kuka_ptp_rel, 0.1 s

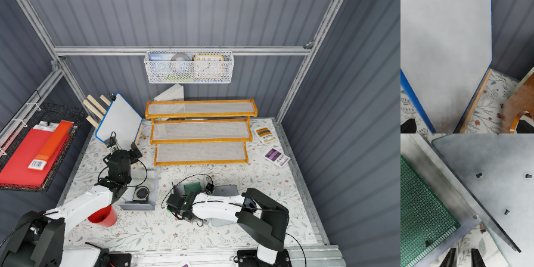R joints 64 103 60 -50 25 93, 189 -78 32, 35 -23 -91, -49 -87 3, 15. L joints -18 80 38 23 -34 -24, 407 269 191, 92 29 -28, 35 -91 21, 92. Camera -79 -46 880, 63 -3 -77, -3 -100 1

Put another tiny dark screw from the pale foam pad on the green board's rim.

R: PTP_REL {A1 -0.31, A2 1.14, A3 1.13, A4 -0.84, A5 -0.02, A6 1.10}
R: GRIP(16.3)
